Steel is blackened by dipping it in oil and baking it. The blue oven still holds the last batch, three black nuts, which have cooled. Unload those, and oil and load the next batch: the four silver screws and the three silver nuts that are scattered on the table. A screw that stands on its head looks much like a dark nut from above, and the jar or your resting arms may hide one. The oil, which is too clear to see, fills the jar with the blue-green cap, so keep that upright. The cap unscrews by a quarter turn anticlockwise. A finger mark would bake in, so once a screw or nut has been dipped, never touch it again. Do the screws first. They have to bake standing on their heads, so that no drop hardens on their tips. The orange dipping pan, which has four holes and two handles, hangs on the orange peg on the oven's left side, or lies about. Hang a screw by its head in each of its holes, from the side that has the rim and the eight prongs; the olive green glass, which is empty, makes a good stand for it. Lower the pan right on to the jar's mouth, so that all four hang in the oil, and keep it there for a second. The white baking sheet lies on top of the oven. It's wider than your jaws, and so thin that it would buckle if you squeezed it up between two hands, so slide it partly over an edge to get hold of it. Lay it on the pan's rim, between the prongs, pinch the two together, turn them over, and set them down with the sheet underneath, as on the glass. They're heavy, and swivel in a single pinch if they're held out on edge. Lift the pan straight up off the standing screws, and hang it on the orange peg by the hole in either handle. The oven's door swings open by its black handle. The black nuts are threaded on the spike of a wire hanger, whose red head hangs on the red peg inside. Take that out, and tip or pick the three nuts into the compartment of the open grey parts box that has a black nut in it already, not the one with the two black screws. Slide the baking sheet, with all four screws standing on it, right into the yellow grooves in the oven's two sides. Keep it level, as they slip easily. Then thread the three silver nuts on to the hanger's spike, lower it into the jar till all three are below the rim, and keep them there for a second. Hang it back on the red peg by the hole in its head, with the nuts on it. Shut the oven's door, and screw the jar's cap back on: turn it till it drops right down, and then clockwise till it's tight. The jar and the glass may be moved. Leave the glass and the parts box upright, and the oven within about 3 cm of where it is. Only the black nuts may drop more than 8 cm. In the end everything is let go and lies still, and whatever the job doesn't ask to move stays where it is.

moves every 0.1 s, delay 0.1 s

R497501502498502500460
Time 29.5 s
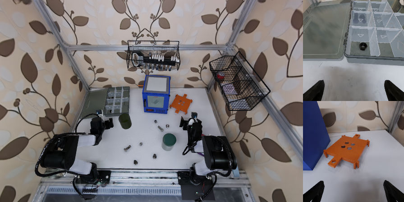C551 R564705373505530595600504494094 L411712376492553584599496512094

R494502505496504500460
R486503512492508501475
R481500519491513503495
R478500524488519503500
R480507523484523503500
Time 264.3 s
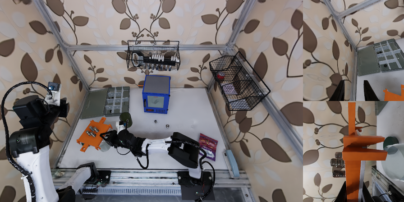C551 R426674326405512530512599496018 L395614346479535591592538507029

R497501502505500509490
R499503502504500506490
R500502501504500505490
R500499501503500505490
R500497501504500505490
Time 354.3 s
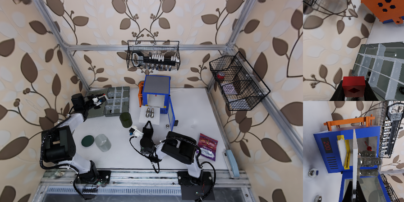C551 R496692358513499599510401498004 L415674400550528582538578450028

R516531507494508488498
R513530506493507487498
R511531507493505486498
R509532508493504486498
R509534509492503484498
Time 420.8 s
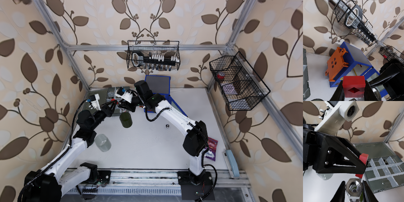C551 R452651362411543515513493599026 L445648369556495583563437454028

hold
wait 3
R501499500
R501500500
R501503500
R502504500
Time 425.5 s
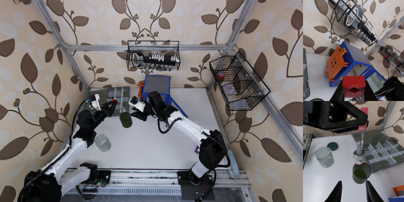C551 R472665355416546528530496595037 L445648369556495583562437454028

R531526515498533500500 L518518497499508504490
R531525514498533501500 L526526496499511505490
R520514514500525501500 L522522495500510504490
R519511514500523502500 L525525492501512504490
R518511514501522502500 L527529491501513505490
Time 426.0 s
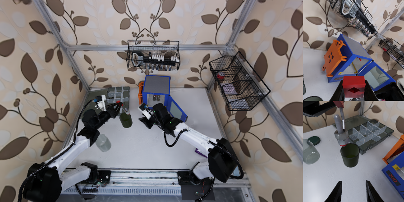C551 R482676357429549551557498582037 L453654369563500578561439450028

R521516510500522501500 L532533490501515505490
R522518508499523501500 L534536489500517506490
R523517509499524501500 L533534488501517506490
R523516509499524501500 L532531487502517505490
R524517509499524501500 L533531486502517505490
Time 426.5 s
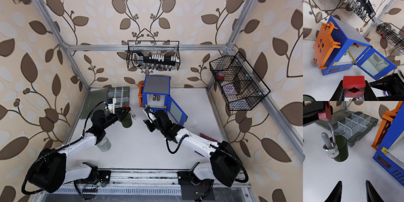C551 R490684356442552562573499569037 L464666368574507567557442442028

R525517509500524501500 L533532486502517505490
R525518508500524501500 L532531486502517505490
R525517507500524501500 L532530486502517505490
R525517507500524501500 L533526487503517505490
R525516507500524501500 L533521489504517504490
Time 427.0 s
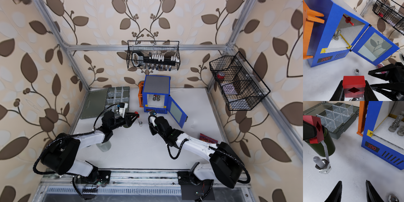C551 R498693356460555573587499549037 L478683365585517549549444433028

R530520507500527501500 L522509492504513501490
R534525506499530500500 L511501493504509500490
R538531505499532499500 L503496494504505499490
R540535504498533498500 L502495495503504498490
R539536503498532498500 L501495495502504498490
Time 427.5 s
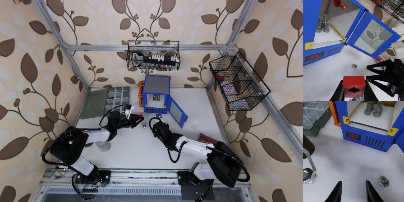C551 R509702356482558580598500522037 L483686364589518543545447428028

R536531503499529498500 L501496495502504498490
R531526502499526498500 L501498495501503499490
R524518502500519498500 L500500497
R522516500500517497500 L499501498
R521516499500515496500 L499502499
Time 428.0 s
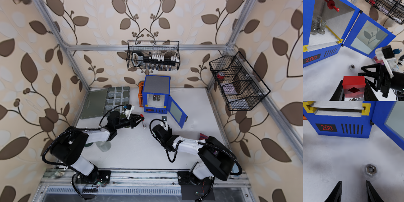C551 R516709357500559581600503498037 L484684362591515539541448425028

R522519499499515494500 L499503499
R521519498498513494500 L499503499
R521517498498512494500 L499503499
R520515498499512494500 L499502499
R520516498499512493500 L499503499
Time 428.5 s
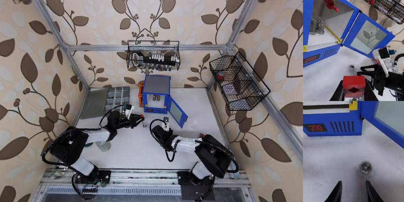C551 R519712357507560580599504489037 L484684362591515539541448425028

R520517497498512493500 L499503499
R519513498499510493500 L499502499
R516509499499508493500 L499502500
R514507499500507493500
R513507499500506493500
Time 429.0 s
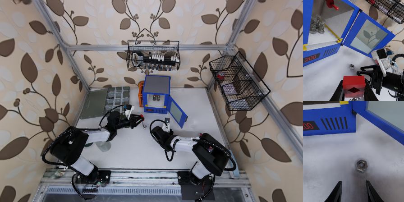C551 R521715357511561578599503484037 L484685362591516539541448425028

R513507499500506493500
R513507499499505493500
R511506499500504494500
R507502500500503496500
R504500501501502497500
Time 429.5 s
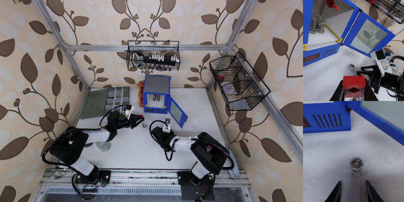C551 R523717356517561577598499480037 L484685362591516539541448425028

hold
hold
R498498501
R497498501
R498499501
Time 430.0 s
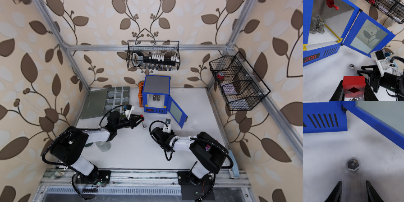C551 R525717356520560577598496478037 L484685362591516539541448425028

R498499501
hold
R498499501
hold
hold
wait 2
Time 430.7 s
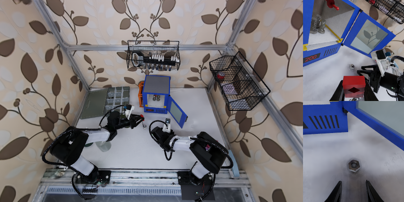C551 R524717357519560578598496478037 L484685362591516539541448426028

R501502501500498501520
R501503503500496501520
R502506505499490501511
R504510506499485500500
R503510506499482500500
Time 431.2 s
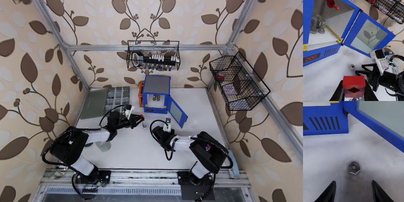C551 R526718358518560578598496481056 L484685362591516539541448426028

R497505508500481502500
R491500510502484503500
R489499510502487504500
R489501510502490503500
R492506509501492502500
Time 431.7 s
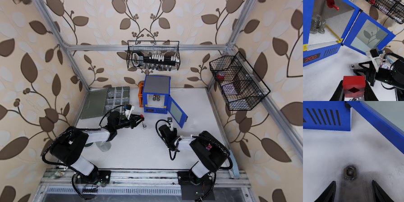C551 R528720361508561579600496493056 L484685362591516539541448426028

R494508508500494502500
R494505508501495502500
R493502509502495503500
R492501510502496503500
R493502510501496503500
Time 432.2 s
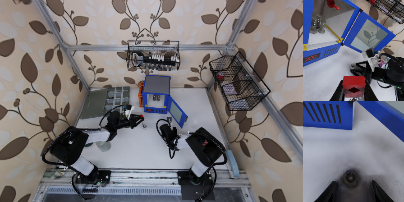C551 R528724364506561579600496496056 L484685362591516539542448426028

R493502507501496502500
R495502504500496502500
R495502501500496501500
R495502500499496501500
R495502500499496501500
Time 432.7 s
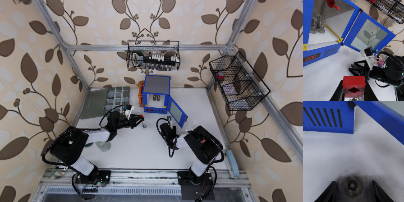C551 R527724366505560580600497496056 L484685362591516539542448426028

R496502500499496501500
R496502500499496501500
R496502499
R497502499
R499501499
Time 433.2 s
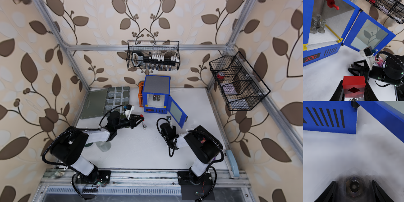C551 R526724366503561580600497498056 L484685362591516539542448426028

hold
R501501498
R501501498
R501501498
R501501498
R501501499
R501501498
R501501498
R501501499500501500460
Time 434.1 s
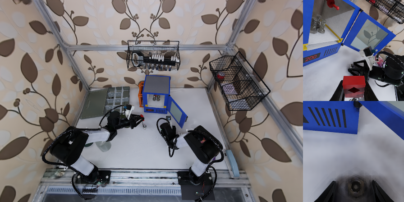C551 R526724366502561580600498499056 L484685362591516539542448426028

R502501499500501500460
R503501499500501499462
R503501499500501499478
R502501499500501499478
R502501499500501499478
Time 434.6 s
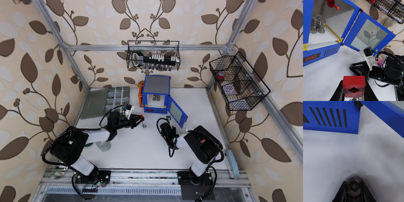C551 R526724366501561580600498500023 L484685362591516539542448426028

R502501499
R503501499
R503501499
R503501499
R502501499
R502501500
R502501500
hold
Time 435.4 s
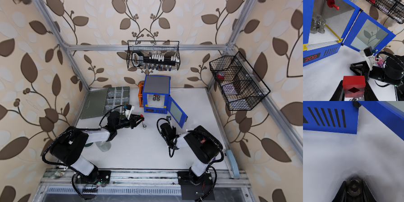C551 R526724366502560580600498499023 L484685362591516539542448426028

hold
R500497499
R500492499
R495480497499498500490
R489469495500495500490
R472455491501489502490
R456444490503484504490
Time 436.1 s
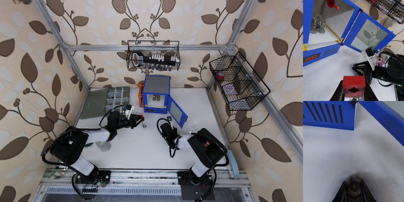C551 R527721362503564577600494501023 L484685362591516539542448426028

R444439486504480505490
R439440481503477504490
R438443476502475503490
R437443475501474503490
R440445476501475504490
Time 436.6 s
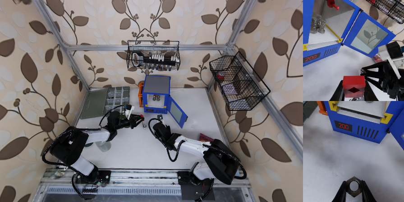C551 R509704354485562577597495524023 L484685362591516539542448426028

R443445477501476505490
R455454481501480505490
R464460485502484506490
R475468492502489506490
R481472496503492507490
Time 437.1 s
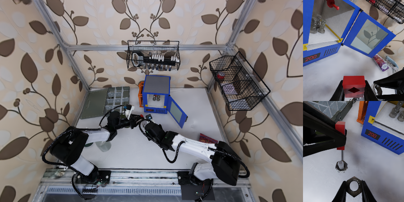C551 R494693346470565569589494545023 L484685362591516539542448426028

R483472499504494508490
R483472500504495509490
R483471501504495509490
R483471501504495509490
R485473502504496509490
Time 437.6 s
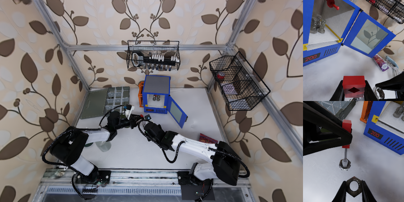C551 R493692346468566568588494547023 L484685362591516539542448426028

R490481501504497507490
R493490501502499504490
R496496501
R498499501
R499500502
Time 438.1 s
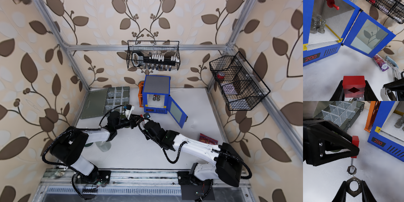C551 R490687346462561569587498550023 L484685362591516539542448426028

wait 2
R500502501
R500502501
R501502501
R501502501
R501502501
R501502501
hold
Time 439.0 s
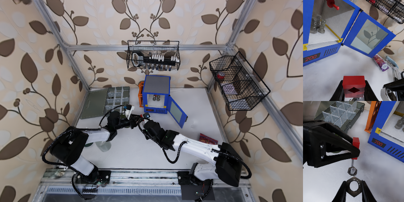C551 R490686346462561569587498550023 L484685362591516539542448426028

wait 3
R498501503
R495501507499500500490
R493502510
R492501511498500500490
R494501510
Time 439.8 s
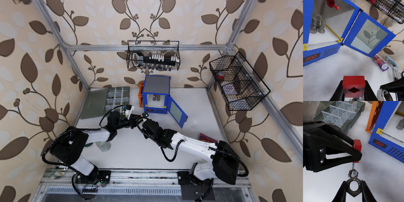C551 R488687348462562569587498549023 L484685362591516539542448426028

R494501508498499501490
R497502504
R497505504
R496506504
R495506505
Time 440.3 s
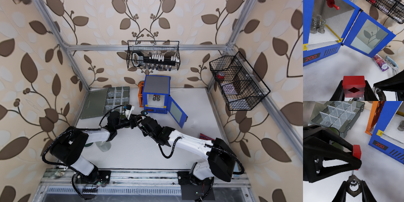C551 R486687351463563568587499549023 L484685362591516539542448426028

R496504504
R497501502
R498498502
R499499501
hold
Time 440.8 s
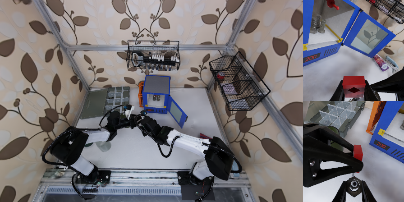C551 R486689352463563568587499549023 L484685362591516539542448426028

hold
hold
hold
hold
hold
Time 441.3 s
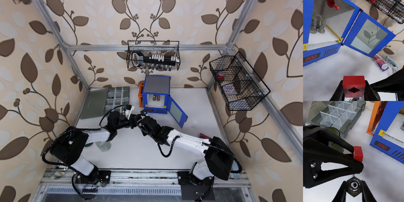C551 R485689352462563568587500549023 L484685362591516539542448426028

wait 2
R501503500
R501505500
R502507500
R502512499
R502516498
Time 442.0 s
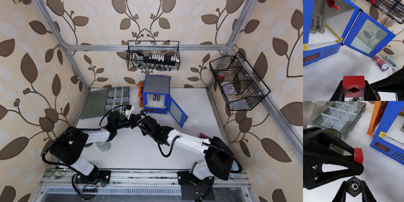C551 R485688353461561569587500549023 L484685362591516539542448426028

R503518498498500498490
R502518498498500498490
R502518498
R502519498
R503518497
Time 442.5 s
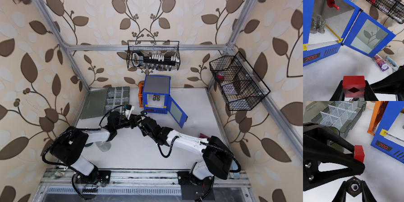C551 R485692352461562568587500550023 L484685362591516539542448426028

R503514497
R502511497
R502511497
R502511497
R502511497
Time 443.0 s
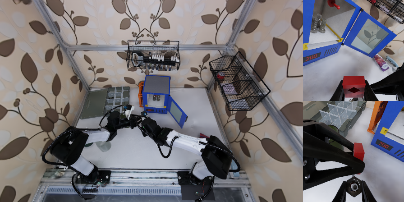C551 R485692353461561568587500549023 L484685362590517540542448426028

R502510497
R502507498
R501502499
hold
hold
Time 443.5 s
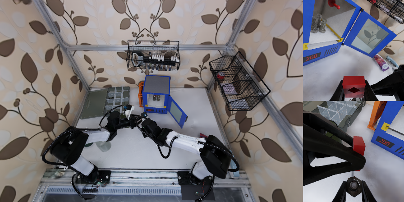C551 R486695352462563568587500549023 L484685362590516540542448426028

hold
R500499499500500500514
R500499500500500500514
R500499500500500500513
hold
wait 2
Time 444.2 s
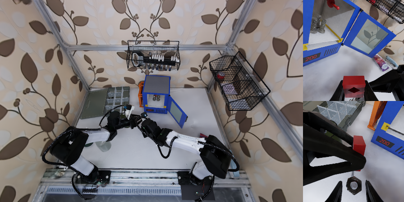C551 R486695352462563568587500549036 L484685362591516539542448426028

R501499499
R501498498
R503494494
R507490490
R513481486
R516474481
R519467485499499499500 L500499500
R522464490498498498500 L499498500500499500490
R519466496498498498500 L499498500
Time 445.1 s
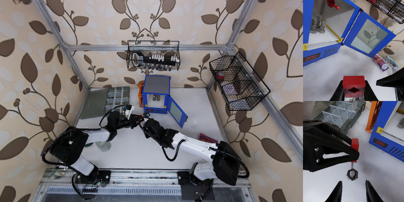C551 R490686348460562568586500551036 L484685362591516539542448426028

R520462501499497498500 L495494499500495501490
R522463503499495497500 L491490498500493502490
R524461504498494497500 L488488498499490504490
R517471501499494497500 L490495499498491504490
R520475501498492498500 L486500498496488506490
